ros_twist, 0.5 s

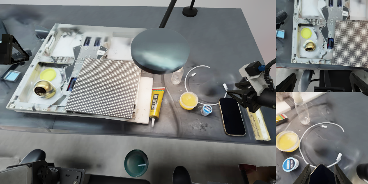R 334 -298 111, 61 48 -64, 67 -73 9, 43. L 271 362 303, 45 2 -89, 3 -100 -1, 93. Camera 49 9 566, 48 6 -87, 8 -100 -3

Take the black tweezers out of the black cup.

right_twist: {linear: {x: 0.061, y: -0.097, z: -0.014}, angular: {x: 0.12, y: -0.05, z: -0.33}}
right_gripper: {position: 0.044}
left_twist: {linear: {x: 0.000, y: 0.000, z: 0.000}, angular: {x: 0.00, y: 0.00, z: 0.00}}
left_gripper: {position: 0.093}
